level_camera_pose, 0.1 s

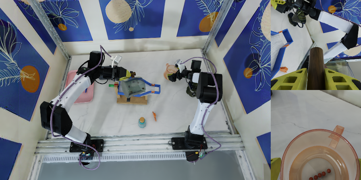R 223 866 676, -69 43 58, 65 1 76, 92. L -68 636 476, 96 27 0, 26 -91 -34, 19. Camera 935, -4 86 52, 100 5 0
R556717419431543558565501576092 L483659369596527500526409466019

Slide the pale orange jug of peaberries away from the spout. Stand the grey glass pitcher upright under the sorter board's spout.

R558713417431541559565499576093 L483659369596527500525409466007
